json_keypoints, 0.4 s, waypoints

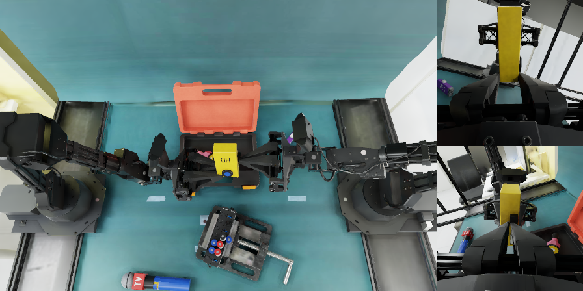R 45 -58 256, 7 99 -14, 96 -11 -26, 0. L 37 4 206, -4 -98 22, -95 10 29, 29. Camera -202 -7 873, 42 1 -91, 0 -100 -2
{"right": {"points": [36.5, -176.7, 273.4, 35.8, -57.2, 258.6, 55.0, -59.4, 253.5]}, "left": {"points": [41.2, 121.0, 180.4, 13.6, 6.4, 213.6, 60.2, 1.5, 199.1]}}

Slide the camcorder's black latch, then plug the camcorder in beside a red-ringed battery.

{"right": {"points": [41.2, -176.8, 282.6, 41.5, -57.1, 270.1, 60.7, -59.3, 265.0]}, "left": {"points": [38.9, 122.2, 177.7, 24.6, 5.6, 204.5, 43.6, 3.7, 198.6]}}
